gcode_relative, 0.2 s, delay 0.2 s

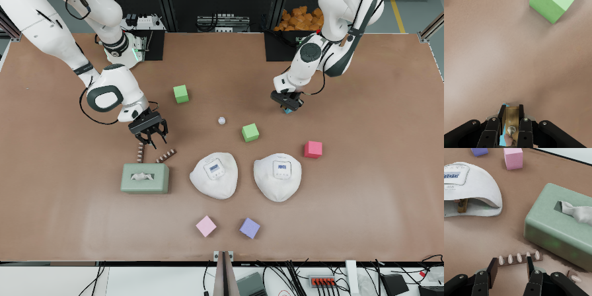R 526 -268 112, 51 29 -81, 50 -86 1, 46. L 327 297 88, 1 0 -100, -57 -82 -1, 21. Camera 872 2 1065, -32 0 -95, 0 100 0

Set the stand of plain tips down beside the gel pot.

T1 G91 G1 X0.0 Y0.0 Z0.0 A0.0 B0.0 C0.0 S46.0
T2 G91 G1 X-0.5 Y-26.9 Z6.1 A0.0 B0.0 C-2.6 S0.4
